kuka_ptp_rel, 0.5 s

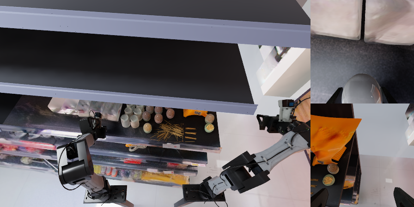R joints -64 91 95 -62 -49 -48, 273 -524 313, 83 1 -56, -1 -100 -3, 92. L joints 18 93 37 1 13 18, 354 326 27, 60 -4 -80, -6 -100 0, 51. Camera -99 8 981, 56 -2 -83, -1 -100 1

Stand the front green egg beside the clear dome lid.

L: PTP_REL {A1 0.18, A2 -1.08, A3 -0.22, A4 -0.64, A5 0.11, A6 0.17}
L: GRIP(68.1)
